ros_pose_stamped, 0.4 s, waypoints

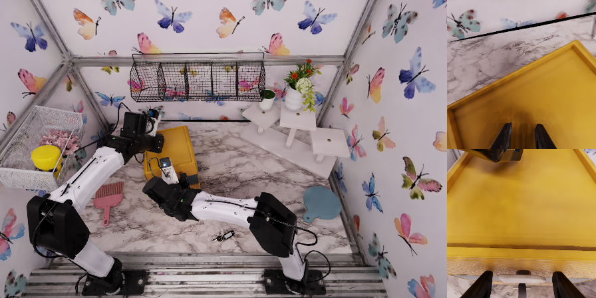R 310 123 187, 84 23 -49, 28 -96 3, 57. L 449 186 237, 70 -18 -69, -26 -97 0, 21. Camera -117 -62 893, 62 0 -78, 0 -100 0
right_pose: {position: {x: 0.3097, y: 0.1232, z: 0.1866}, orientation: {x: -0.853, y: -0.127, z: -0.502, w: 0.060}}
right_gripper: {position: 0.0572}
left_pose: {position: {x: 0.4491, y: 0.1857, z: 0.2370}, orientation: {x: 0.912, y: -0.119, z: 0.389, w: 0.049}}
left_gripper: {position: 0.0208}

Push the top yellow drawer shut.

right_pose: {position: {x: 0.2897, y: 0.1133, z: 0.1766}, orientation: {x: -0.844, y: -0.114, z: -0.521, w: 0.064}}
right_gripper: {position: 0.0509}
left_pose: {position: {x: 0.4361, y: 0.1903, z: 0.2109}, orientation: {x: 0.931, y: -0.121, z: 0.343, w: 0.042}}
left_gripper: {position: 0.0198}
